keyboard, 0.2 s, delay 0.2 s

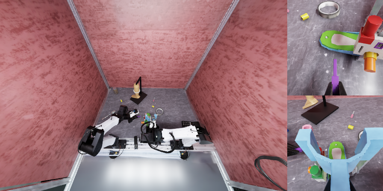R 73 697 272, -6 51 86, 100 3 5, 14. L -63 779 362, 76 60 24, 31 -2 -95, 8. Camera 873, 1 77 64, 100 -1 0

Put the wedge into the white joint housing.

R> x14 L> r3 s9 e2 l1 x8
